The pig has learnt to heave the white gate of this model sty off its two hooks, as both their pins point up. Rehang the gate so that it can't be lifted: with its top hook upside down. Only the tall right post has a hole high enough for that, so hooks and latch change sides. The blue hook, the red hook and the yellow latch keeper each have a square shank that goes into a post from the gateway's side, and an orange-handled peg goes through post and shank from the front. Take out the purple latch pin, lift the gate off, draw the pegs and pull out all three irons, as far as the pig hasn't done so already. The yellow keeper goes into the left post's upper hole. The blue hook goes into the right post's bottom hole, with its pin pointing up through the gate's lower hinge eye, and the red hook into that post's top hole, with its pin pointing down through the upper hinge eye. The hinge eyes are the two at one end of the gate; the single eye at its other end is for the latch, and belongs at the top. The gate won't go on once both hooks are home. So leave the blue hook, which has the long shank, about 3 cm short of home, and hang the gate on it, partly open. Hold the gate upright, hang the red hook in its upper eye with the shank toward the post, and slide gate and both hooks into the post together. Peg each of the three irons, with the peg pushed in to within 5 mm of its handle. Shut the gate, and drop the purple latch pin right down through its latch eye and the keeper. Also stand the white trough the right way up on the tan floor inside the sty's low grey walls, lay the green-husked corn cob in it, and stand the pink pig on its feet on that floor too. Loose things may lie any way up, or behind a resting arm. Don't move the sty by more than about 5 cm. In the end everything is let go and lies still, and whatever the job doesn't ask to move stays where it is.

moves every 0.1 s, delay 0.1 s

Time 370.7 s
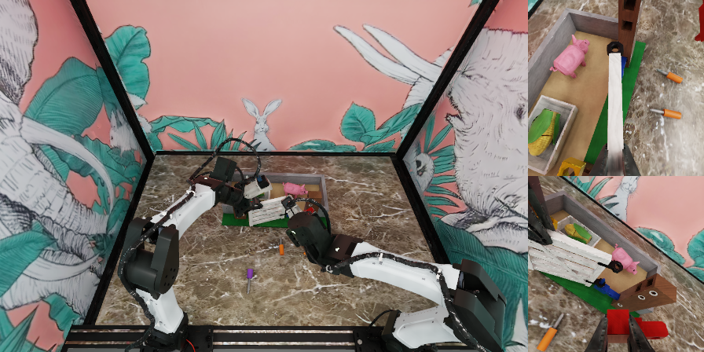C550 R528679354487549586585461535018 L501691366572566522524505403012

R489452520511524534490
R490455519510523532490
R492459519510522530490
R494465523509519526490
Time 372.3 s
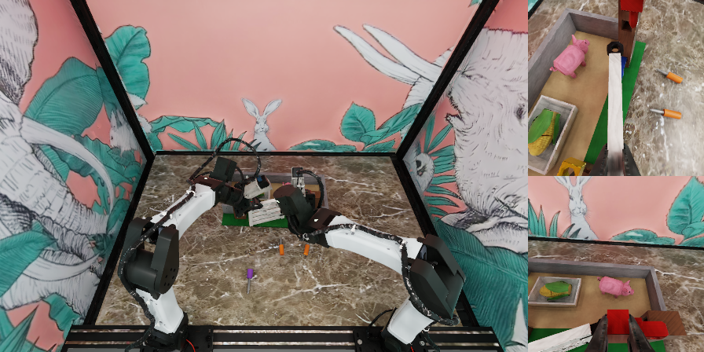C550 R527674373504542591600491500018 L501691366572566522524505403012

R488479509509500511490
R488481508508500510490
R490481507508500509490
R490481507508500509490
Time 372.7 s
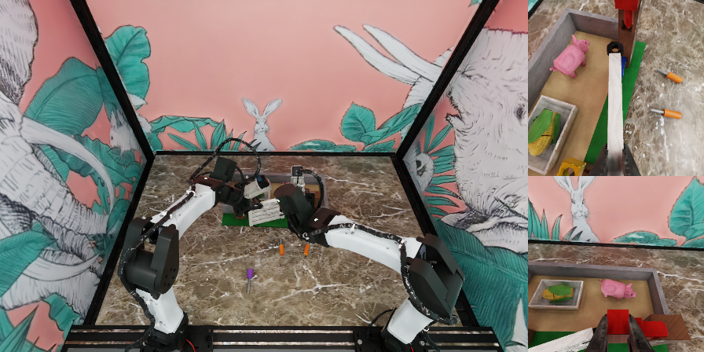C550 R526674374503541591600492500018 L501691366572566522524505403012

R490480507508500509490
R490481506508500509490
R491481506507500509490
R491482506507500509490
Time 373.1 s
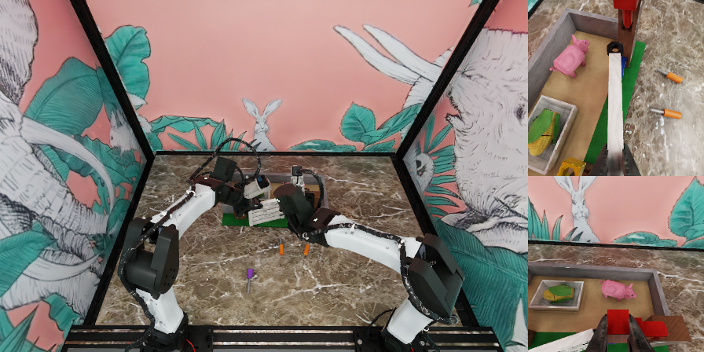C550 R526673374503540591600492501018 L501691366572566522524505403012

R491482506507500509490
R491482506507500509490
R491482506507500509490
R491482506507500509490
R491482506507500509490
R492483506507500509490
R493485505506500507490
R494488503504500506490
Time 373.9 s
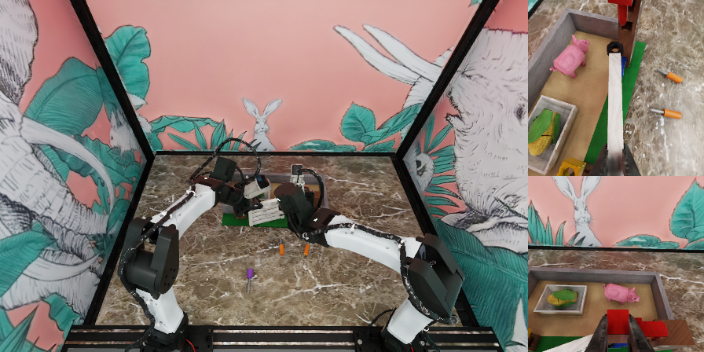C550 R524671375501538593600496501018 L501691366572566522524505403012

R495490502503500504490
R496491502503500504490
R496491502503500504490
R496491502503500504490
R496491502503500504490
R496491502503500504490
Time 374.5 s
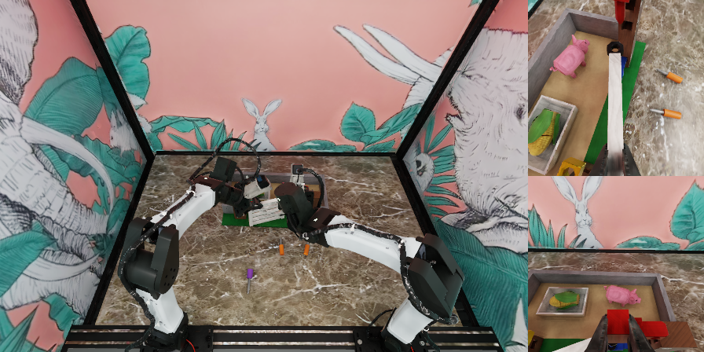C550 R524671375501537593600497501018 L501691366572566522524505403012

R497492502503500503490
R497493502502501503490
R498495501
R499496501
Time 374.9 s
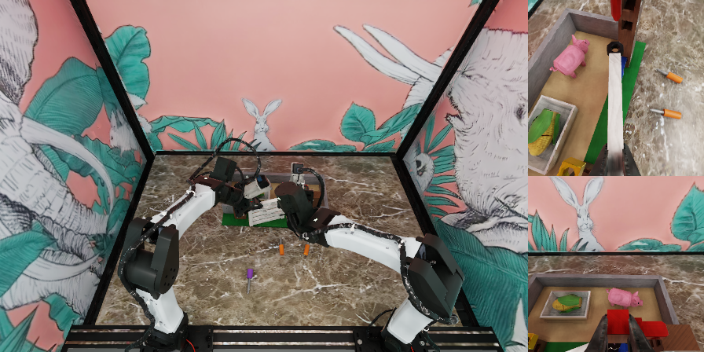C550 R524670375500536593600499500018 L501691366572566522524505403012

R500496501
R500496501
R500499501
R500502501
R500503501
R500507501
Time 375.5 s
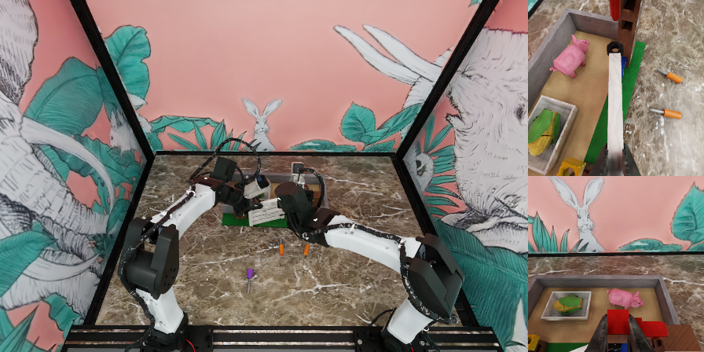C550 R523670376500535594600500500018 L501691366572566522524505403012

R501511500
R502513499
R502515498
R502515499
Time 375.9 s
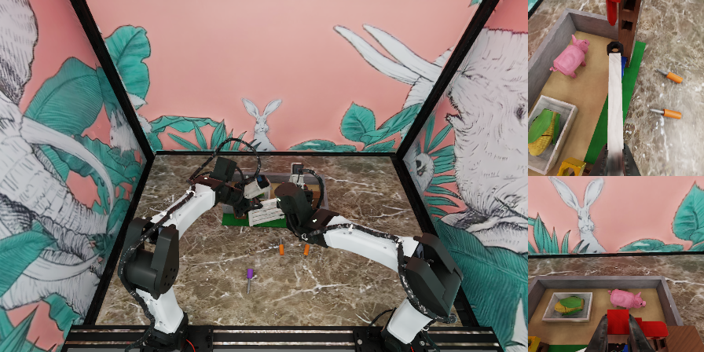C550 R523671376500534594600500500018 L501691366572566522524505403012

R502514499
R503515499
R502515498
R502514498
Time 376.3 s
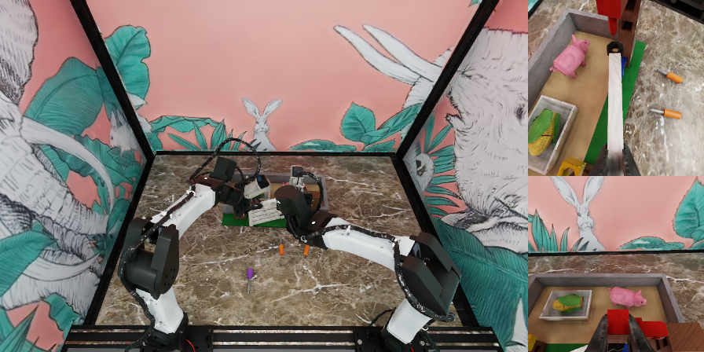C550 R523674376500534594600500500018 L501691366572566522524505403012

R502511499
R503508499
R502506499
R502507498
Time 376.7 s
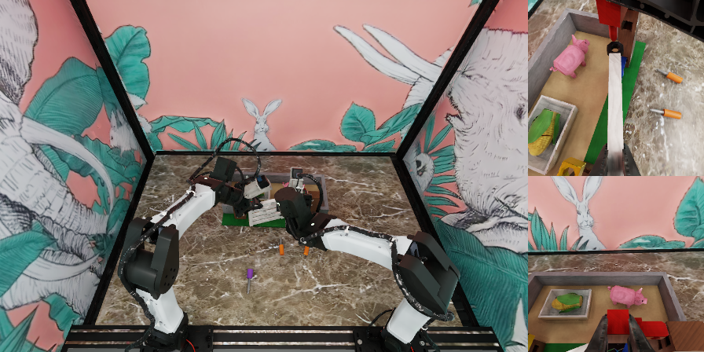C550 R523675376500534594600501500018 L501691366572566522524505403012

R502507498
R503507498
R503507498
R503507498
R503507498
R503507498
R503507498
R502506499
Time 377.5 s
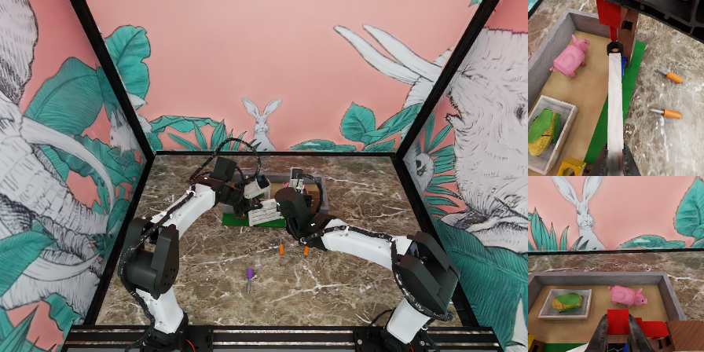C550 R523676376500535594600501500018 L501691366572566522524505403012

R502504499
R501502500
hold
hold
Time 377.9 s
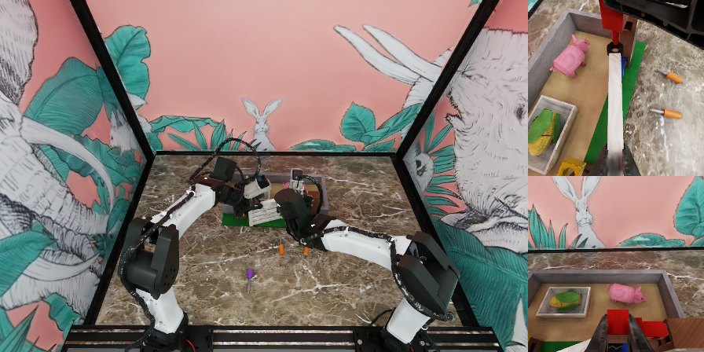C550 R524677375500535594600500500018 L501691366572566522524505403012

hold
R502503501
R502506501
R502505501
R501503501
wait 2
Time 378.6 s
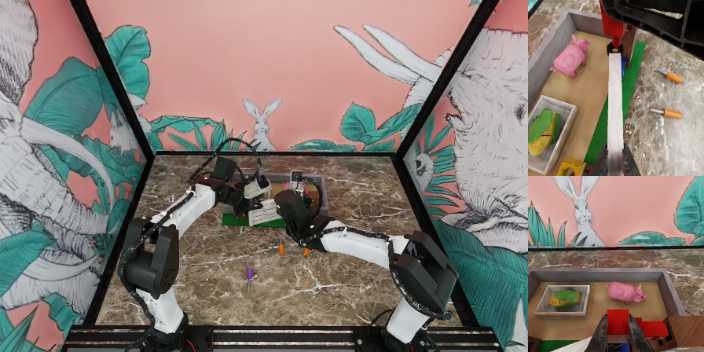C550 R524678375500535594600500500018 L501691366572566522524505403012

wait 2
R501499500
R501497500
R501493500
R502489501
R502487501
R502486501
R501485501
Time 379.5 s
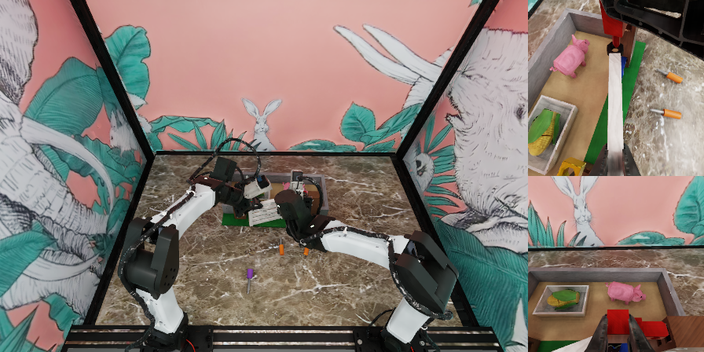C550 R524679375501536593600499500018 L501691366571566522524505403012

R500484501
R500484501
R500484501
R500484501
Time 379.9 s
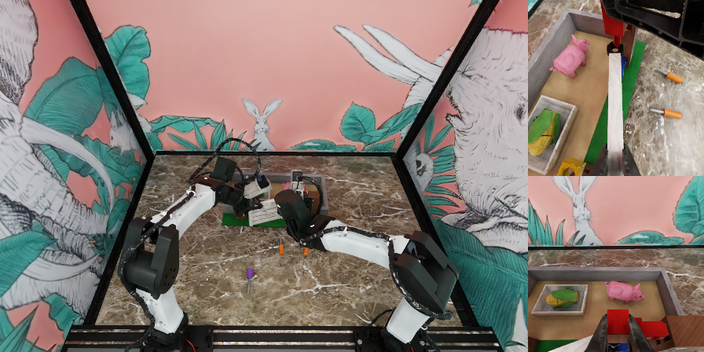C550 R524678375501536593600499500018 L501691366571566522524505403012

R500485501
R500488500
R500491499
R500494499
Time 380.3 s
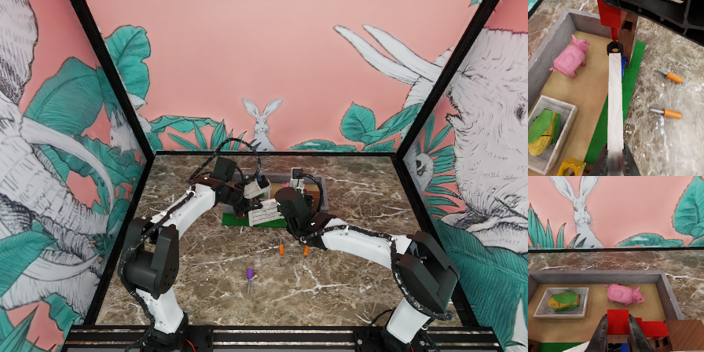C550 R524676376501536593600499499018 L501691366571566522524505403012

R500494499
R500494499
R500494499
R500494499
R500493499
R500493499
R500494499
R500495500
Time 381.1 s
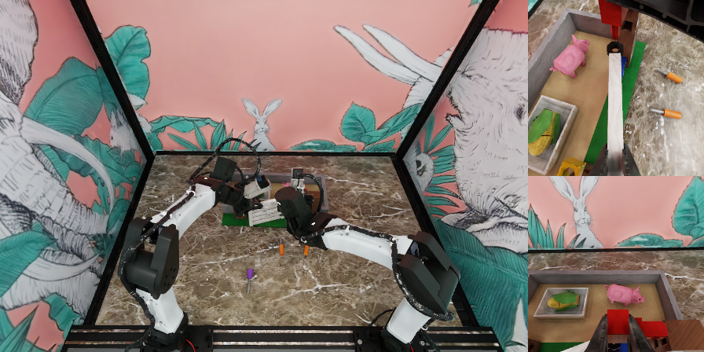C550 R524676376501535593600500499018 L501691366571566522524505403012

R500496500
R499496500
R499496500
R499496500
R499496500
R499496500
R499496500
R500497499
R500498499
hold
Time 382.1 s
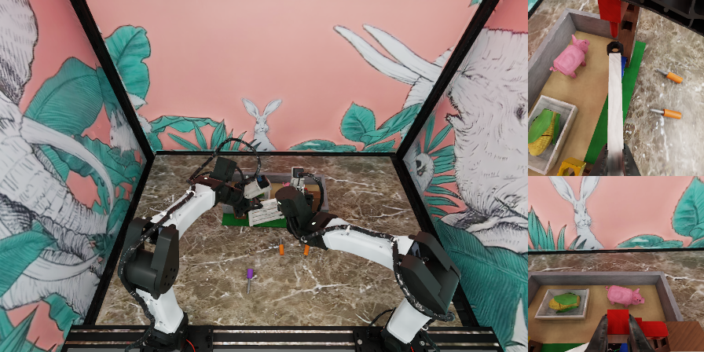C550 R524675376501535594600500499018 L501691366571566522524505403012

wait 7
R499504500
R499506499
R499508499
R500510499
R500510500
R500510500
